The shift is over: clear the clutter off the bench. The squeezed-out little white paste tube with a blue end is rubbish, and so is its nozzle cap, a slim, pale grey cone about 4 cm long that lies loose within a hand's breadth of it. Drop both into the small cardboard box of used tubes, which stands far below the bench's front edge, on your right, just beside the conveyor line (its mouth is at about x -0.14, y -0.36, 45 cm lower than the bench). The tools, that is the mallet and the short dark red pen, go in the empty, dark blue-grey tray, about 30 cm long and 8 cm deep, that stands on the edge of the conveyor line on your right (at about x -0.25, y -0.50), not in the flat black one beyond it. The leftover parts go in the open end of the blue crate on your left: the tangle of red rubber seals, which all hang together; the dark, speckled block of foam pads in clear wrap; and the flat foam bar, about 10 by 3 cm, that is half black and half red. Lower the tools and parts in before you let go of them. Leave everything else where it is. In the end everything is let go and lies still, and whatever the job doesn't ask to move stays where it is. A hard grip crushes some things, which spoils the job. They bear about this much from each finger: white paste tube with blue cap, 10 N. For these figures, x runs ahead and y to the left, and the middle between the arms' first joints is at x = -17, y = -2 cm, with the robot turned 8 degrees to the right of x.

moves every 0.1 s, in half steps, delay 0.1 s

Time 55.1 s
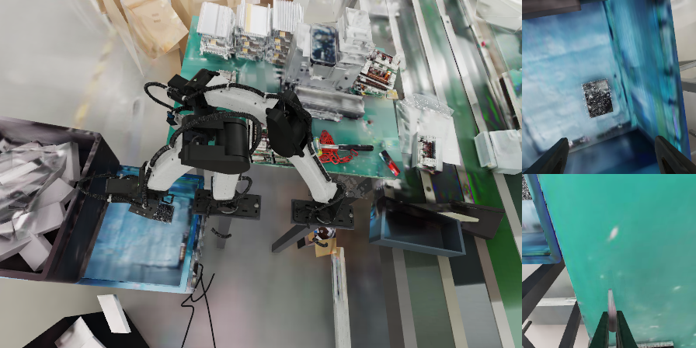C564 R493707369505600498512502599007 L452724323477594524532484593080

R492468503505500507500
R494474503503500508500
R496484502
hold
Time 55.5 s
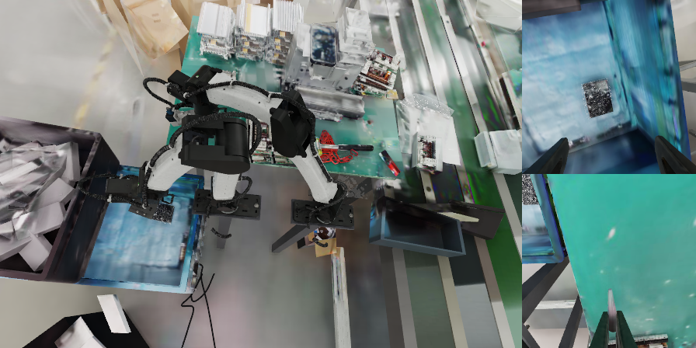C564 R492702370501600500512500599007 L452724323477594524532484593080

R500506500
R500508500
R500508500
R500508500
R500508500
R500508500
R500508500
R500508500
R500506500
R532472500500512498500
R565436502500524498500
R587424501500534500500
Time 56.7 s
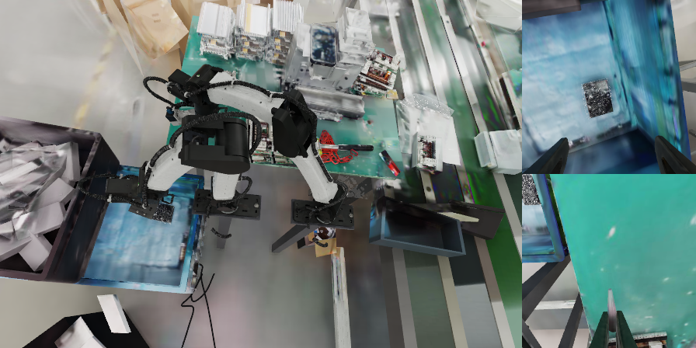C564 R495702369502600499514501599007 L452724323477594524532484593080

R595418504502540502500
R597434500500540500500
R572464495498532496500
R574482493495532495500
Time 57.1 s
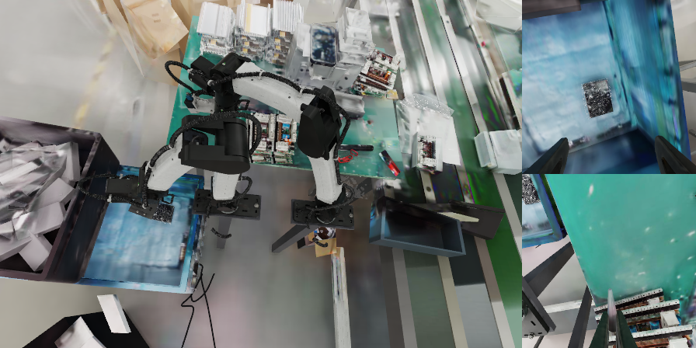C564 R508689371499600501530499595007 L452724323477594524532484593080

R582488492495534495500
R596482492498540496500
R566476500502532502500
R563478502502532504500
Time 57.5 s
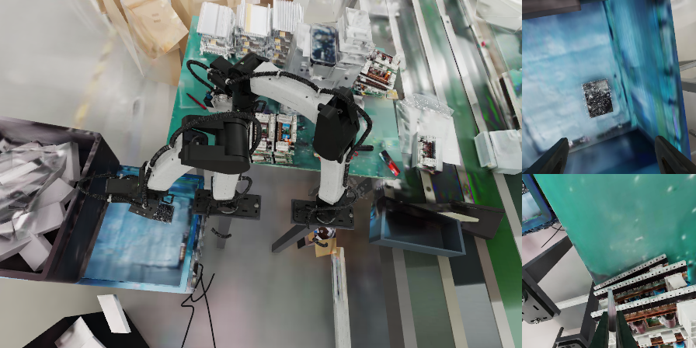C564 R521688369502600499544500590007 L452724323477594524532484593080

R566488500502534502500
R585494500500538500500
R589490501502542502500
R587490503502542504500
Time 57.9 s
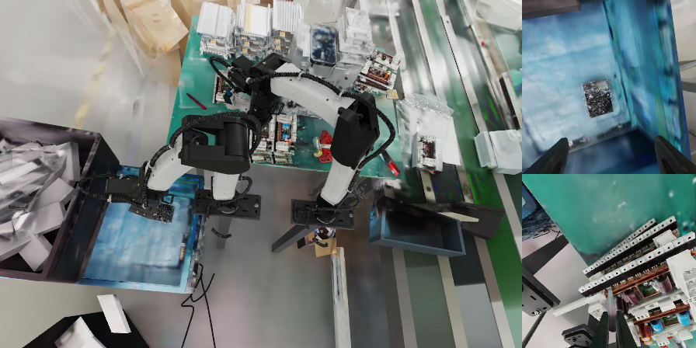C564 R534686369503600498558500582007 L452724323477594524532484593080

R585494502502542504500
R585498500502540502500
R584502498502540502500
R582502496502540502500
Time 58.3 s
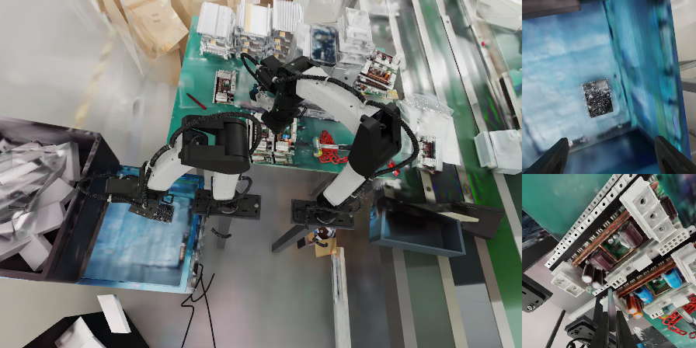C564 R549686369502600498573500569007 L452724323477594524532484593080

R584502494502540502500
R584504492502540502500
R581506490502540502500
R581508486502538502500
